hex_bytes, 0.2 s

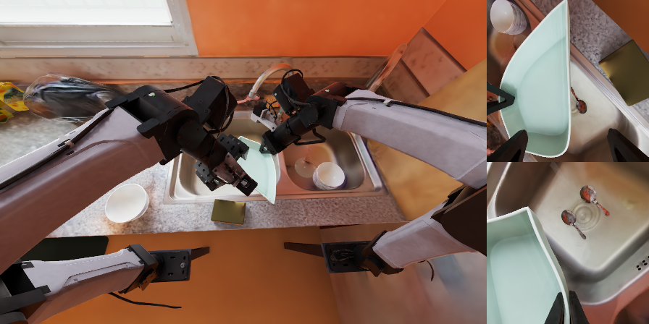R 75 443 263, -46 89 5, 69 32 65, 6. L -20 389 167, 39 92 5, -65 31 -70, 82. Camera 741, 2 90 44, 100 -2 0

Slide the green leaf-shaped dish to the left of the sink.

7F97F87FD8018087FFFFF8258028778017C07D68FC
